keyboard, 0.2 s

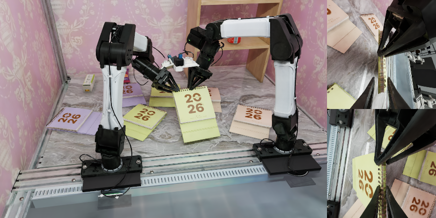R 113 492 912, -41 90 -17, -28 5 96, 15. L 46 501 898, 81 52 -29, 20 -70 -69, 28. Camera 657, 0 55 83, 100 0 0

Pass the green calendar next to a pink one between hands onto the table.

R> x15 L> x1
